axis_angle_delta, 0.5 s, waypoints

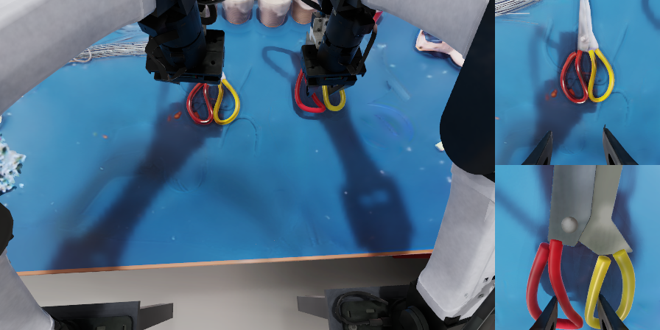R 411 -176 40, 1 0 -100, 5 -100 0, 37. L 380 55 126, 23 -2 -97, -10 -99 0, 47. Camera 58 0 543, 37 -5 -93, -6 -100 3

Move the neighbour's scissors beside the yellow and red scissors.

right position: -0.6 3.4 -1.1; rotation: -0.13 0.30 0.94 1.7; gripper: 0.0
left position: 0.0 0.0 0.0; gripper: 4.7
